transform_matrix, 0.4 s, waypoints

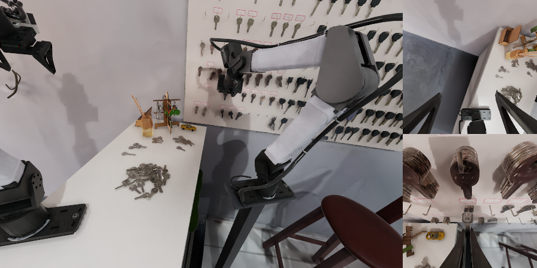R 384 -285 235, 79 -28 -55, -33 -94 0, 7. L 267 351 307, 45 0 -89, -1 -100 0, 92. Camera -261 11 415, 81 -25 -52, -23 -97 11
right matrix: 0.518 -0.332 0.788 0.384 -0.184 -0.943 -0.277 -0.285 0.835 -0.001 -0.550 0.235; gripper: 0.007
left matrix: 0.893 -0.009 0.449 0.267 -0.008 -1.000 -0.003 0.351 0.449 -0.001 -0.893 0.307; gripper: 0.092

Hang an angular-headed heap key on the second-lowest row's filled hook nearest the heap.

right matrix: 0.517 -0.335 0.788 0.386 -0.180 -0.942 -0.282 -0.286 0.837 0.003 -0.547 0.225; gripper: 0.003
left matrix: 0.893 -0.009 0.450 0.267 -0.008 -1.000 -0.003 0.351 0.450 -0.001 -0.893 0.307
